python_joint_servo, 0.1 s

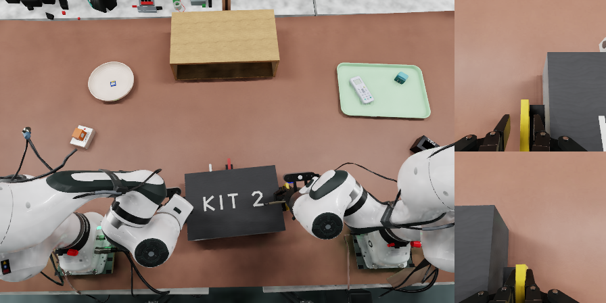R joints 75 -7 -1 -165 -64 154 130, 130 -197 81, 43 4 -90, 9 -100 0, 12. L joints -77 -13 -13 -164 40 142 -128, 83 197 115, 44 4 -90, 8 -100 -1, 31. Camera -57 17 1048, 33 0 -94, -2 -100 0
right.servo_j([1.312, -0.120, -0.013, -2.881, -1.126, 2.681, 2.267])
right.gripper.move(0.012)
left.servo_j([-1.340, -0.223, -0.232, -2.860, 0.693, 2.482, -2.235])
left.gripper.move(0.031)

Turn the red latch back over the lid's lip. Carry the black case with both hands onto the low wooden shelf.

right.gripper.move(0.000)
left.servo_j([-1.298, -0.154, -0.217, -2.852, 0.759, 2.544, -2.270])
left.gripper.move(0.030)
